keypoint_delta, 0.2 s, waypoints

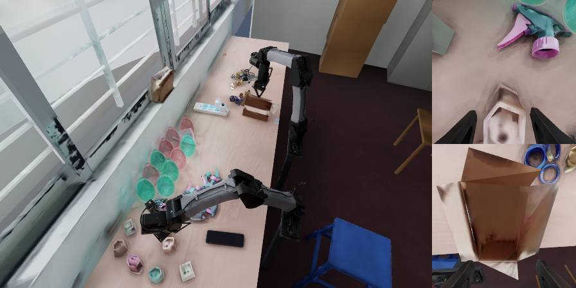R 272 785 1177, 1 100 -2, 38 1 92, 70. L -214 897 390, -36 87 33, 66 -1 75, 63. Camera 949, 0 73 69, 100 0 0

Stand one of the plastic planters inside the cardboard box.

R500500500502500504498500496 L500500500474500470526500530
